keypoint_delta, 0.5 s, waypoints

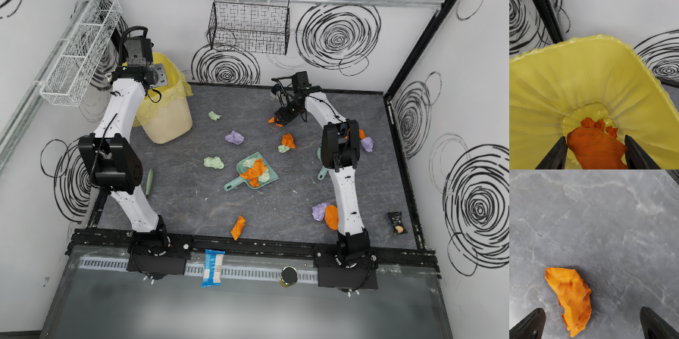R 129 901 756, -32 87 37, 70 -5 71, 81. L -339 663 719, -21 65 73, 97 2 25, 47. Camera 945, 1 88 48, 100 -1 0

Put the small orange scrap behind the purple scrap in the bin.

R489533499489494483488503497 L499495501461486501546489523
